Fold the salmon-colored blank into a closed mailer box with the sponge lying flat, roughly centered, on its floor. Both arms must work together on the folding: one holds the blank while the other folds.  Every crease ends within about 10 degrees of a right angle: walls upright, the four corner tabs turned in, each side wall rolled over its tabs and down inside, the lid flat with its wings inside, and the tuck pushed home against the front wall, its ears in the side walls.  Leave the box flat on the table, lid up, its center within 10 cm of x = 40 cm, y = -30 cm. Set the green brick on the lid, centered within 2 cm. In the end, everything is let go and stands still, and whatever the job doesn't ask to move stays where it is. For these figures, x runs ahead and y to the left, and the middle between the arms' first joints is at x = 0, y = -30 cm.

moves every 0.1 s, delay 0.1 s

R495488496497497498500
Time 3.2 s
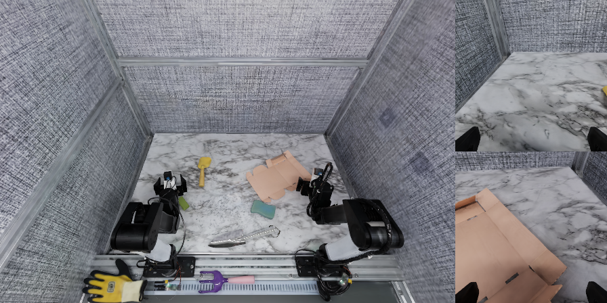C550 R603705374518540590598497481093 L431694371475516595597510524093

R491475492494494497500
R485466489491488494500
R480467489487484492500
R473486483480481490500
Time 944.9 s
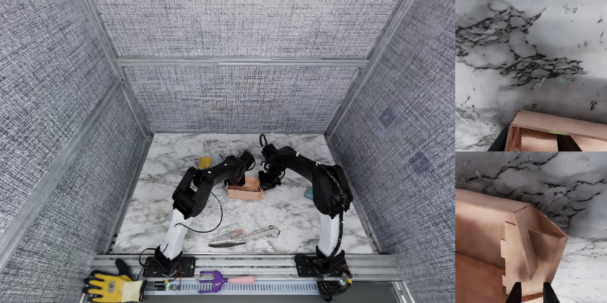C550 R542711362471595487595530502019 L506718376492596528600507503040

R508505499499501496500 L505513495494502497500
R507505499498501497500 L505513495494502497500
R505504498498501498500 L504513495494502497500
R504502497 L505513495494502497500
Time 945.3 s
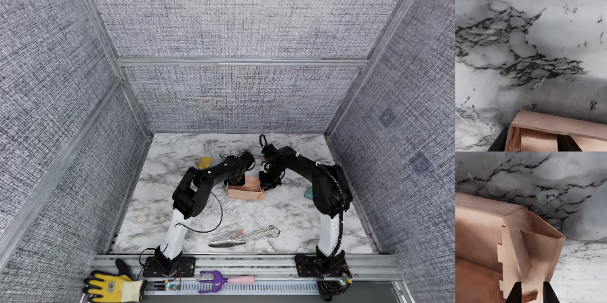C550 R543712362474596487596527502019 L506718376492596528600507503040

R502500497 L505513495494502497500
R501500497 L505513495494502497500
R501500497 L505513495494502497500
R500500497 L504513495494502497500
R500500497 L504513496494502497500
R500499497 L504513495494502497500
R500499498 L505513495494502497500
L505513495494502497500
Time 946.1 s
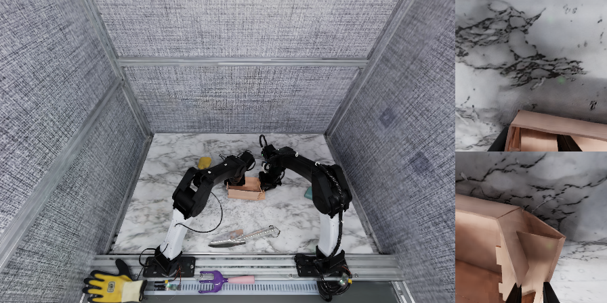C550 R543712362474596486596526502019 L506718376492596528600507503040

L505513495494502497500
L505513495494502497500
R498499502 L504513495494502497500
R498499502 L504513495494502497500
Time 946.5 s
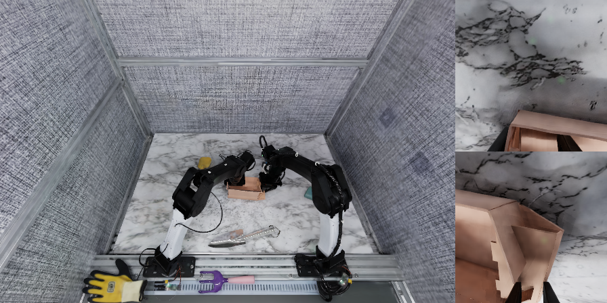C550 R544712361475596485597526502019 L506718376492596528600507503040

R501501502501507498500 L505513495494502497500
R503504501501513494500 L505513495494502497500
R504506501501512491500 L504513495494502497500
R505505503502508488500 L505513495494502497500
R504504504502504486500 L504513495494502497500
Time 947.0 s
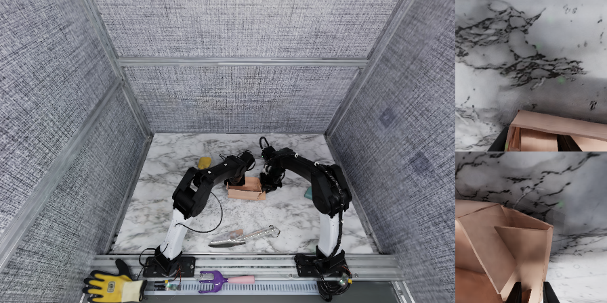C550 R545714360478597486597521491019 L506718376492596528600507503040

R503506504502502485500 L504513495494502497500
R503505504502501486500 L504513495494502497500
R504504504502501488500 L505513495494502497500
R503501504502500491500 L505513495494502497500
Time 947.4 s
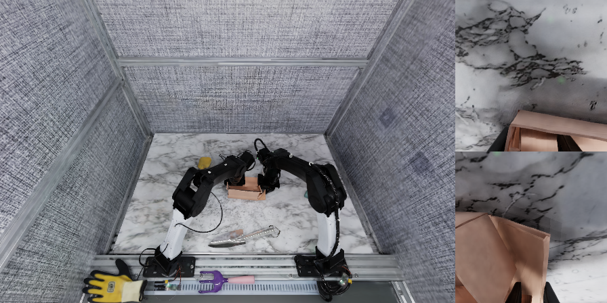C550 R545716360488598485599510490019 L506718376492596528600507503040

R503500505502500494500 L505513495494502497500
R503500504502500495500 L504513495494502497500
R503500504503500496500 L504513495494502497500
R504497504503500497500 L504513495494502497500
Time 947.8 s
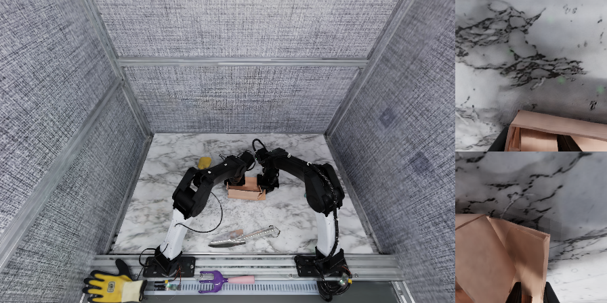C550 R545716360490598485599508490019 L506718376492596528600507503040

R504494504503500498500 L504513495494502497500
R504491504503500500500 L505513495494502497500
R504488504503500502500 L504513495494502497500
R503487504503500503500 L504513495494502497500
R501485503503500504500 L504513495494502497500
R501485503503499503500 L504513495494502497500
R501486503504499503500 L504513495494502497500
R500486503504499502500 L504513495494502497500
R501486503504499502500 L504513495494502497500
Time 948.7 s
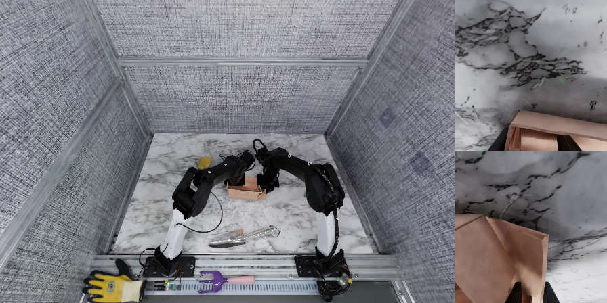C550 R545716360489598484599509489019 L506718376492596528600507503040

R501486503504499502500 L504513495494502497500
R501486503504499502500 L504513495494502497500
R501487502503499502500 L504513495494502497500
R500492501 L504513495494502497500
R500498500 L505513495494502497500
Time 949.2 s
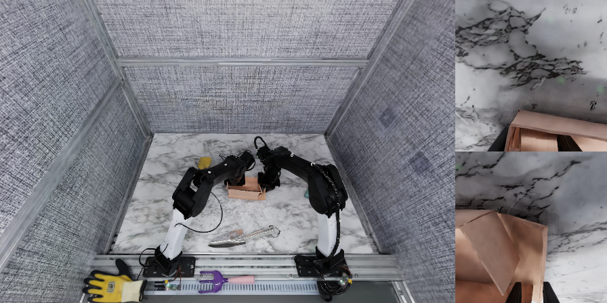C550 R545712361487598488599511490019 L506718376492596528600507503040

L504513495494502497500
L504513495494502497500
L505513495494502497500
L504513495494502497500
L505513495494502497500
L504513495494502497500
L504513495494502497500
R500499500500500503500 L504513495494502497500
R500497499501500506500 L504513495494502497500
R497497498501500510500 L504513495494502497500
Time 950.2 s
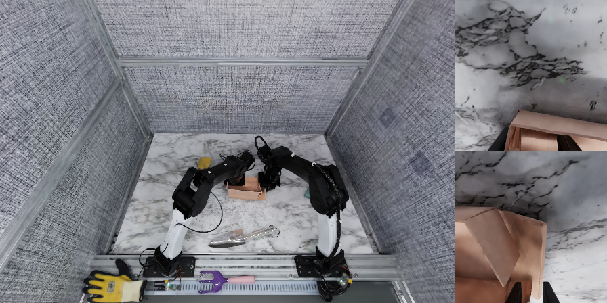C550 R545712361487598487599512490019 L506718376492596528600507503040

R493497495501500512500 L505513495494502497500
R488494498503499515500 L504513495494502497500
R485494501504499516500 L504513495494502497500
R484494504504499516500 L505513495494502497500
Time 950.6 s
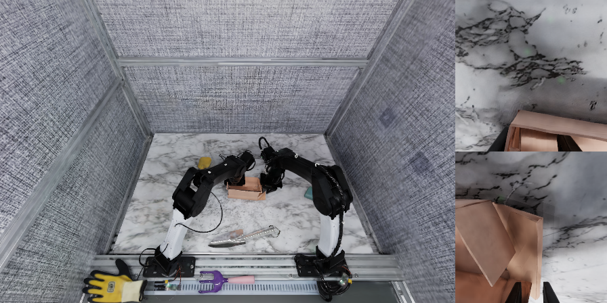C550 R545713359477596486597521490019 L506718376492596528600507503040

R483495506504500515500 L505513495494502497500
R482495506503499515500 L504513495494502497500
R482496506503499514500 L504513495494502497500
R482495506504499513500 L504513495494502497500
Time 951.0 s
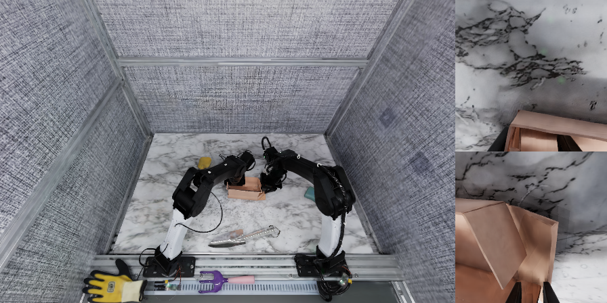C550 R544713360469594487595530488019 L506718376492596528600507503040

R481496507504499511500 L504513495494502497500
R478496508505498509500 L504513495494502497500
R479495507505498509500 L504513495494502497500
R482496504503499506500 L504513495494502497500
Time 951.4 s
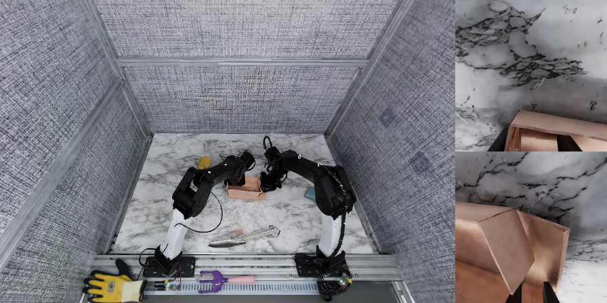C550 R541713361463592489593535489019 L506718376492596528600507503040

R484497503502499505500 L504513495494502497500
R487497502501500504500 L505513495494502497500
R488497502501500503500 L504513495494502497500
R490497503501500503500 L504513495494502497500
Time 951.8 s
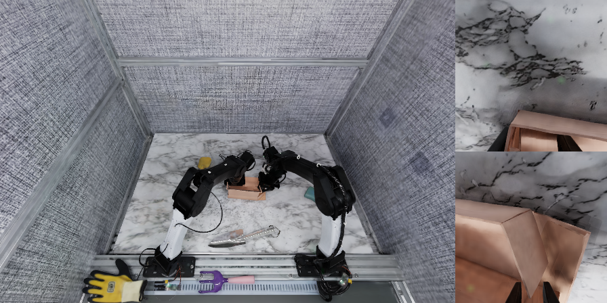C550 R540713361462592489592537490019 L506718376492596528600507503040

R490498503501500503500 L504513495494502497500
R490498503501500503500 L504513495494502497500
R490498503501500503500 L504513495494502497500
R491498503501500503500 L504513495494502497500
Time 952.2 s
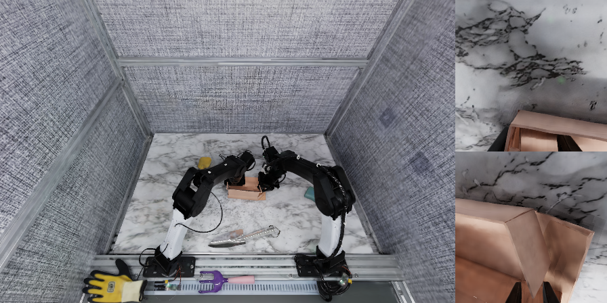C550 R538713361462592490592537490019 L506718376492596528600507503040

R494499503 L504513495494502497500
R498501501 L504513495494502497500
L505513495494502497500
R500502500 L505513495494502497500
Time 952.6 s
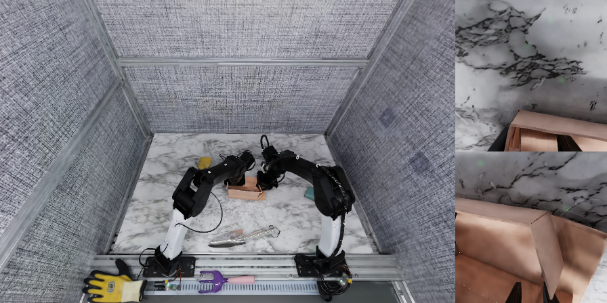C550 R537712362459591491591540490019 L506718376492596528600507503040

R501502499 L504513495494502497500
R501502499 L504513495494502497500
R501502499 L504513495494502497500
R501502499 L504513495494502497500
L505513495494502497500
L504513495494502497500
L504513495494502497500
R501499502 L504513495494502497500
R502497504 L504513495494502497500
R505496504500499498510 L505513495494502497500
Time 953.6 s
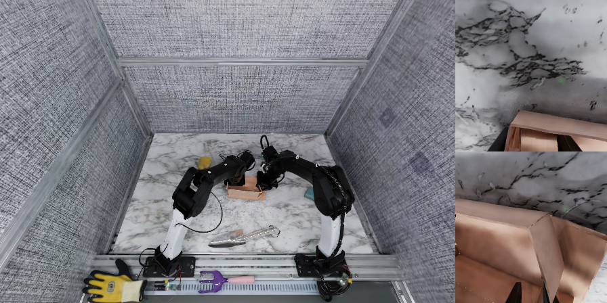C550 R537712362460591490591539490019 L506718376492596528600507503040

R509495503500499496510 L504513495494502497500
R513496501500499494510 L504513495494502497500
R516498500499499492500 L504513495494502497500
R515499505500499493500 L504513495494502497500
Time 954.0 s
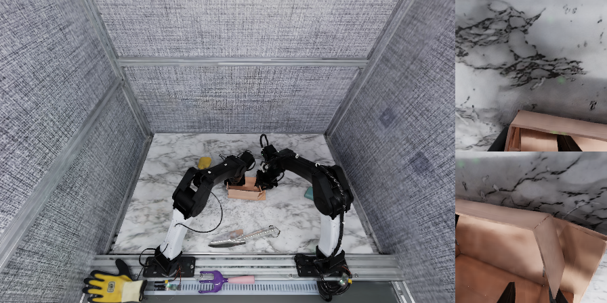C550 R537711363462592489592537490031 L506718376492596528600507503040

R514499510500499494500 L504513495494502497500
R511500512500499496500 L504513495494502497500
R508501512500499496500 L504513495494502497500
R504502507500499498500 L504513495494502497500
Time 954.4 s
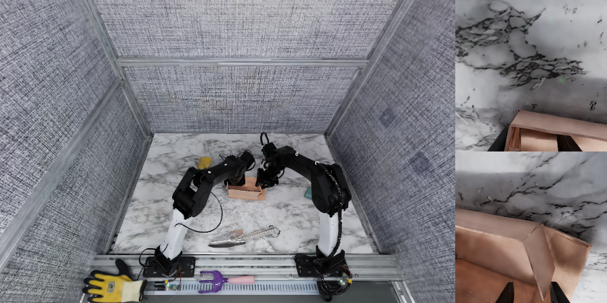C550 R539711366464593489593535490031 L506718376492596528600507503040

R501502503 L504513495494502497500
R499501500501499501492 L504513495494502497500
R497501500501499503492 L504513495494502497500
R496501500501500504491 L504513495494502497500
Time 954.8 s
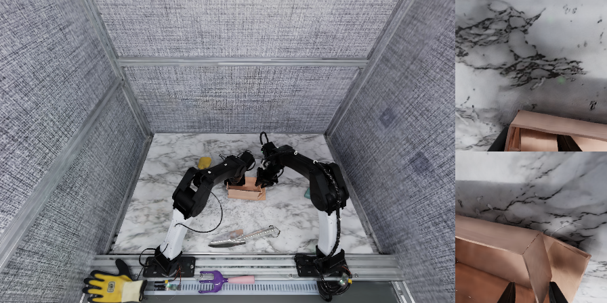C550 R538712367463592489593536491025 L506718376492596528600507503040

R495502498500500504500 L504513495494502497500
R495501498500500503500 L504513495494502497500
R494500499 L504513495494502497500
R496500498 L504513495494502497500
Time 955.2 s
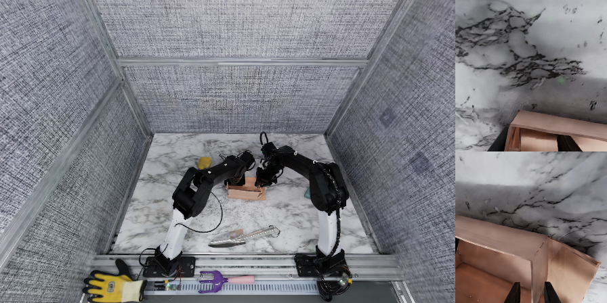C550 R537712368461591490592539491021 L506718376492596528600507503040

R497501498 L504513495494502497500
R498501498 L504513495494502497500
R499501498 L504513495494502497500
R499501498 L504513495494502497500
R499501498 L504513495494502497500
R499501498 L504513495494502497500
R499501498 L504513495494502497500
R500501497 L504513495494502497500
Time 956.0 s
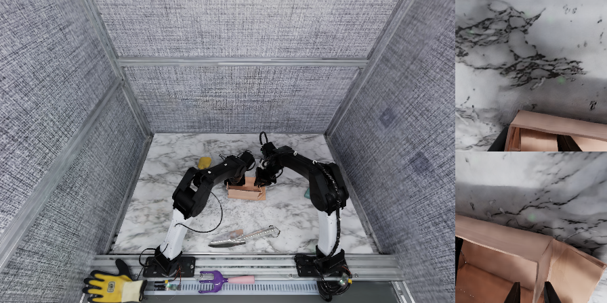C550 R536712368460591490591539491021 L506718376492596528600507503040

R500501498 L504513495494502497500
R501501498 L504513495494502497500
L504513495494502497500
L504513495494502497500
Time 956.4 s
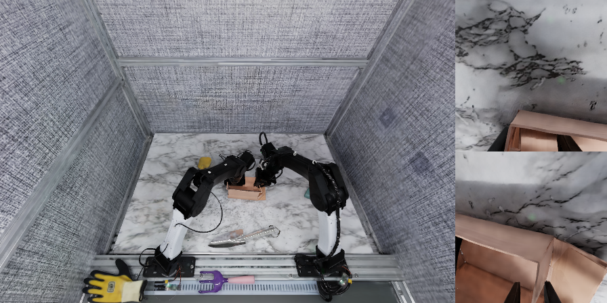C550 R536712367460591490592539490021 L506718376492596528600507503040

L504513495494502497500
L504513495494502497500
L504513495494502497500
L504513495494502497500
L504513495494502497500
L504513495494502497500
R502498499 L504513495494502497500
R503497498500499500500 L504513495494502497500
R504496495 L504513495494502497500
R505495491 L504513495494502497500
R506493489 L504513495494502497500
R506488491503499499500 L504513495494502497500
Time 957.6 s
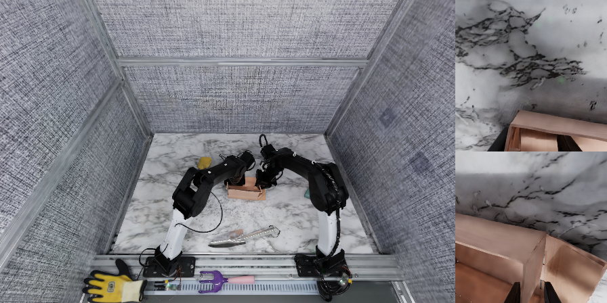C550 R538715363462591486592537489021 L506718376492596528600507503040

R508483498505499497500 L504513495494502497500
R512484501505499494500 L504513495494502497500
R518488500503499490506 L504513495494502497500
R523490499502499488506 L504513495494502497500
